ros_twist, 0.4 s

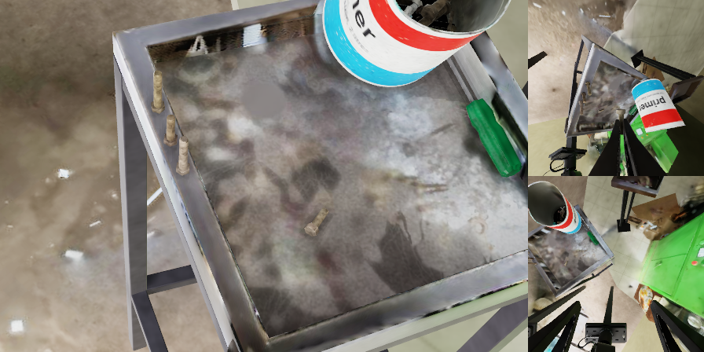R 276 -270 302, 48 0 -88, 2 -100 1, 95. L 427 150 181, 26 -32 -91, 86 -35 37, 7. Camera -7 16 692, 49 3 -87, 27 -96 12

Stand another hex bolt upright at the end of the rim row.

right_twist: {linear: {x: 0.000, y: 0.000, z: 0.000}, angular: {x: 0.00, y: 0.00, z: 0.00}}
right_gripper: {position: 0.095}
left_twist: {linear: {x: 0.036, y: 0.073, z: -0.021}, angular: {x: -0.76, y: 0.36, z: 0.69}}
left_gripper: {position: 0.000}
